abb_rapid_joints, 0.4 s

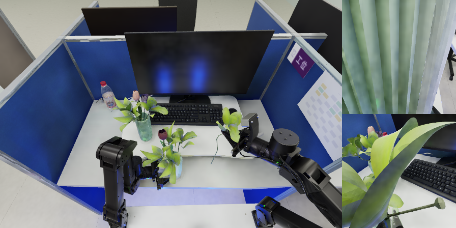R joints 32 40 54 -24 -14 14, 224 -120 346, 67 71 -21, 64 -70 -30, 3. L joints -16 116 10 89 62 17, 205 74 54, 15 -98 -14, -99 -15 1, 72. Camera -114 72 854, 64 0 -77, -2 -100 -2
T_ROB_R: MoveAbsJ [32.3,39.8,53.6,-24.3,-13.5,13.8], vmax, fine, tool0;
T_ROB_R: g_MoveTo 3.1;
T_ROB_L: MoveAbsJ [-16.1,116.3,9.5,89.0,61.7,17.5], vmax, fine, tool0;
T_ROB_L: g_MoveTo 72.1;

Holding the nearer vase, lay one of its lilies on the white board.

T_ROB_R: MoveAbsJ [14.7,44.4,55.9,-33.6,-28.9,9.3], vmax, fine, tool0;
T_ROB_R: g_MoveTo 0.0;
T_ROB_L: MoveAbsJ [-16.0,115.9,9.4,87.9,61.0,17.8], vmax, fine, tool0;
T_ROB_L: g_MoveTo 65.1;
